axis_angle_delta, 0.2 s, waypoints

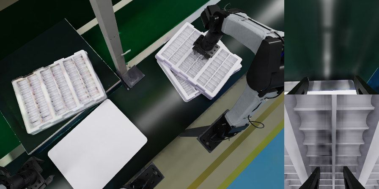R 340 -350 57, 0 0 -100, -96 -29 0, 41. L 271 508 30, 4 -13 -99, 98 21 1, 77. Camera 169 97 733, 22 -14 -96, -54 -84 0

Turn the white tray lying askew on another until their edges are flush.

right position: -0.6 0.2 -0.8; rotation: 0.52 0.82 -0.23 1.6; gripper: 4.0
left position: -0.7 -0.8 -1.0; rotation: -0.62 0.62 -0.48 2.2; gripper: 7.6
